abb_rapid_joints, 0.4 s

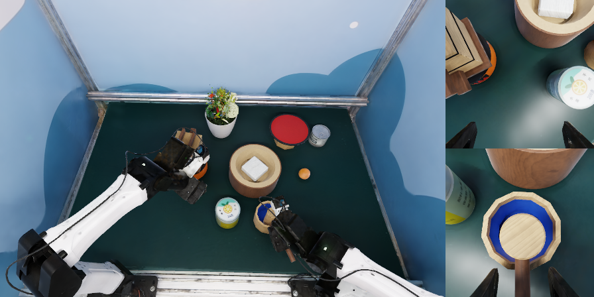R joints 49 48 27 -37 16 23, 177 -168 85, 53 21 -82, 37 -93 0, 51. L joints -34 80 70 -51 4 5, 276 105 181, 36 -30 -88, -64 -77 0, 85. Camera -80 7 901, 56 1 -83, 3 -100 1
T_ROB_R: MoveAbsJ [49.0,47.5,26.5,-37.2,15.6,22.5], vmax, fine, tool0;
T_ROB_R: g_MoveTo 51.1;
T_ROB_L: MoveAbsJ [-33.9,80.0,69.7,-51.2,3.8,4.6], vmax, fine, tool0;
T_ROB_L: g_MoveTo 85.4;

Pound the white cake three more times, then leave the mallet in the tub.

T_ROB_R: g_MoveTo 50.1;
T_ROB_L: MoveAbsJ [-33.3,77.3,69.1,-47.7,4.6,5.3], vmax, fine, tool0;
T_ROB_L: g_MoveTo 86.0;
